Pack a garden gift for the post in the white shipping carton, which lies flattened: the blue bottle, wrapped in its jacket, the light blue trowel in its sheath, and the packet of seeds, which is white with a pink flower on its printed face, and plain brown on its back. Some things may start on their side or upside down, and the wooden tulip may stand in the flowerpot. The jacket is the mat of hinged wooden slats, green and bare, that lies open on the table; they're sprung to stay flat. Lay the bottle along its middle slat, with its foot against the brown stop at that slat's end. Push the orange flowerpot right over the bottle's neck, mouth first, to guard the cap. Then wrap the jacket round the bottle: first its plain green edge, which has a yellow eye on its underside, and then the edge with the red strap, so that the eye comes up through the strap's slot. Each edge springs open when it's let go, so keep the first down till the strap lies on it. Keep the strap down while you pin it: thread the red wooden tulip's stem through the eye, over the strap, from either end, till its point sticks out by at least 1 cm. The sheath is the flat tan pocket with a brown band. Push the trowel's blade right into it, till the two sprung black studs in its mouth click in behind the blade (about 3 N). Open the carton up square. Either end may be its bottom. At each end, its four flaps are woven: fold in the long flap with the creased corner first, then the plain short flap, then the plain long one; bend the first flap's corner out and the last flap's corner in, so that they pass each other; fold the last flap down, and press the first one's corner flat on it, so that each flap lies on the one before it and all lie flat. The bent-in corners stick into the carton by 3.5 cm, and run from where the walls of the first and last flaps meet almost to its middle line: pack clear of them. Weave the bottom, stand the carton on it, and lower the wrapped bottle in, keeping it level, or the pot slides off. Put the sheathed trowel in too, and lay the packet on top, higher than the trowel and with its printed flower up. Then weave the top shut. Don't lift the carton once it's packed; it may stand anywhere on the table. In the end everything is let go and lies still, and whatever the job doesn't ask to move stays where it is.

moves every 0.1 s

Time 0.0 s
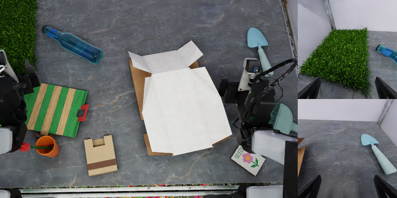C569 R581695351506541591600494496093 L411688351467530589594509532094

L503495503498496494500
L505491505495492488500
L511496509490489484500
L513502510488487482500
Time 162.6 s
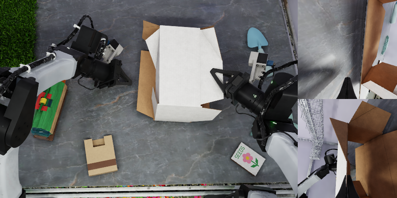C569 R554672341434525571535594500002 L499706346577564497563423493000

R499502499 L521506498
R500502499 L521505497497499501500
R499502499 L519504498497498502500
R499502499 L517498500497497502500
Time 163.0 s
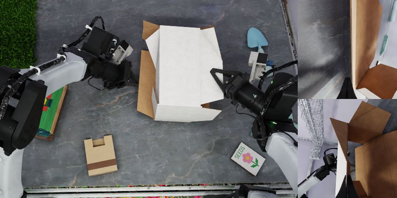C569 R554672341434525571535594501002 L505706345577564496563423492000

R499502499 L518492501498497501500
R499502499 L519488500
R499502499 L519487498
R499502499 L518488498
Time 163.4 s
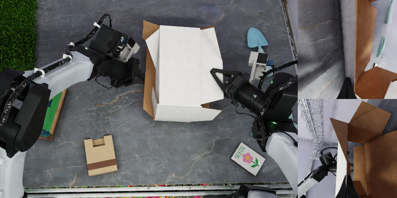C569 R554672341434525571535594500002 L511702346577564498564423493000

R499502499 L517488498497499501500
R499502499 L518488498
R499502499 L519488498
R499502499 L515492497
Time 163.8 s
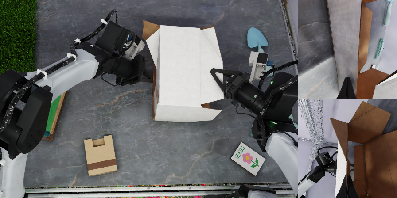C569 R554672341434525571535593500002 L515699346576565498565424494000

R499502499 L512495497
R499502499 L508498496
R499502499 L507498497
R499502499 L507498497
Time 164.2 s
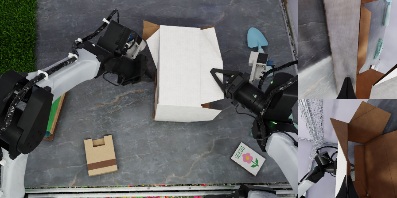C569 R554672341434525571535593500002 L516698346575566498565425495000

R499502499 L507498497
R499502499 L507498497
R499502499 L507498497
R499502499 L507498497
R499502499 L506499497
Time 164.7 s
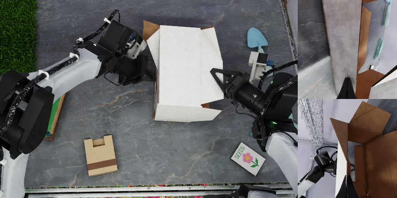C569 R554672341434525571536593500002 L517698346575566498566425496000

R499502499 L504499497
R499502499 L504499497
R499502498 L504499497
R499502498 L504499497
R499502498 L504499497
R499502498 L504499497
R498502498 L504499497
R498502498 L504499497
R498502498 L503499497
R499502498 L503499497
R499502498 L503499497
R499502498 L487487495499502497500
R498502498 L471474493499502495500
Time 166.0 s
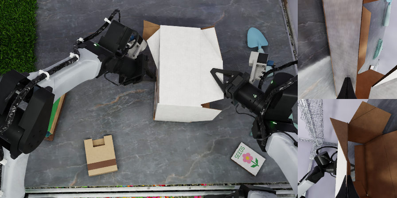C569 R554672341434525571536593500002 L517698346576565497565424496000

R498502498 L469474508499501490500
R498502498 L468475524501498486500
R499502498 L470482542502495485500
R499502498 L474489539503494489500
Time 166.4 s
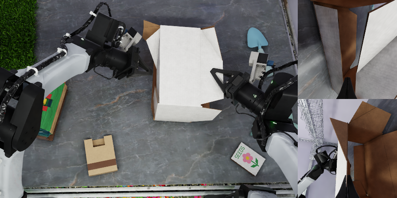C569 R554672341434525571536593500002 L513690350585552496552415495000

R499502498 L479499542502494491500
R498502498 L480508543499494492500
R498502498 L480512549498494492500
R498502498 L481513553497493490500
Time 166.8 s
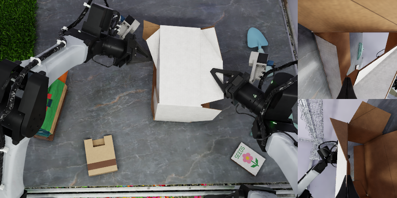C569 R554672341434525571536593500002 L513690361591541497541409494000

R499502498 L482513555497492488500
R499502498 L485512550497492489500
R499502498 L500514538498492491500
R498502498 L512514528499492494500
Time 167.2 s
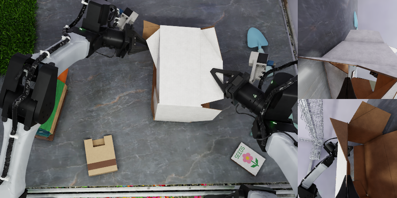C569 R554672341434525571536593500002 L514695373595530499530405497000

R498502498 L510510521499492497500
R498502498 L510508517500493499500
R498502498 L508507516500493500500
R498501498 L494494507499494501500
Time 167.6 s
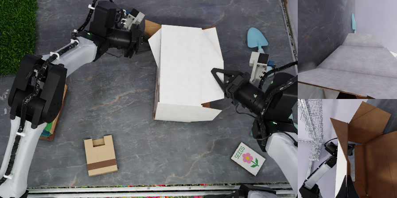C569 R555672342435525572536593499002 L520696374597526499526403499000

R497501497501496500498 L480480496498495502500
R496501497501496499498 L475471490499495502500
R496501497501496499498 L473461488500495502500
R496501497500497500498 L471454493502495501500
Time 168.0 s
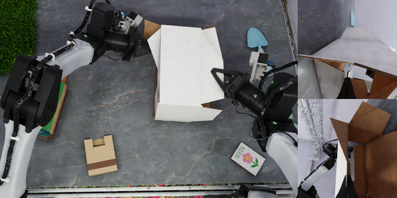C569 R554672342435525572536593500002 L518693370597526498526403502000

R497502498 L468457495502495502500
R497502498 L473465492499495502500
R497503498 L480465488499496502500
R497503498 L469468494500495502500
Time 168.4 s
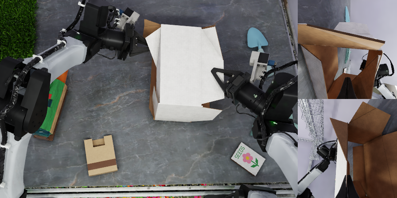C569 R554671342435525572536593501002 L515683365596526498526404502000

R497503498 L455471501502495501500
R497503498 L454478505502495501500
R498503498 L456488513494493500524
R498503498 L462498518485491501524
